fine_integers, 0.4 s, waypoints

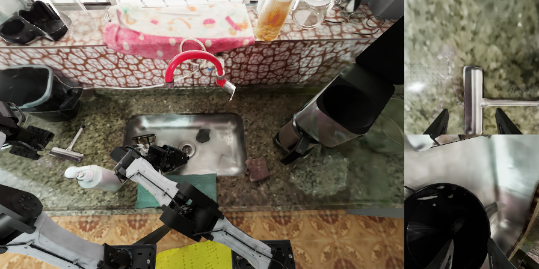R 377 123 -6, 53 -35 -77, 70 -33 63, 43. L 383 566 87, 8 32 -95, 96 -27 -1, 57. Camera 172 -26 679, 39 -2 -92, -3 -100 1
37712,12306,-633,21205,13052,3794,4265,38331,56637,8696,-23197,-17544,-3808,5731

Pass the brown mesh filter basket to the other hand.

40225,12740,-133,21503,13501,5876,4176,38375,56612,8687,-23205,-17564,-3893,5756
